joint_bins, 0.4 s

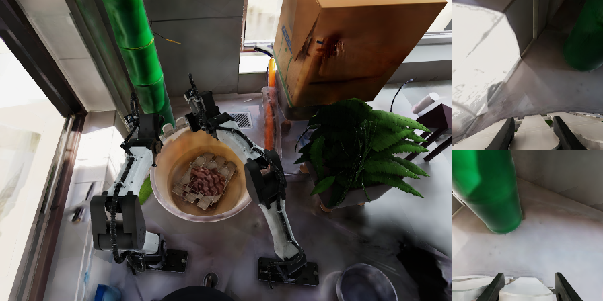R joints 36 132 117 -24 -4 -3, 510 162 165, 59 52 -62, 65 -76 -1, 50. L joints 6 82 60 -31 -26 -29, 360 330 170, 50 49 -72, 69 -72 -1, 39. Camera -149 -14 961, 54 4 -84, 9 -100 1

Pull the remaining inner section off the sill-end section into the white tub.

128 129 130 127 128 128 137 128 128 128 128 128 128 67
